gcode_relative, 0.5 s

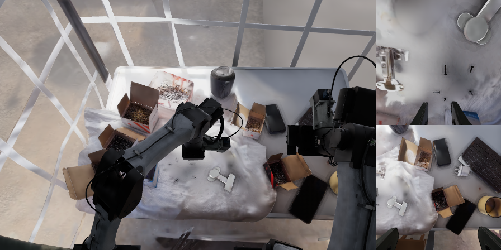R 272 -301 303, 45 -2 -89, -2 -100 1, 92. L 320 -14 87, 2 2 -100, -100 -4 -2, 29. Camera -6 -19 903, 47 2 -88, 2 -100 -2

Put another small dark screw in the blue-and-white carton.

T2 G91 G1 X-1.7 Y0.6 Z-39.8 A-0.1 B0.2 C0.5 S29.3
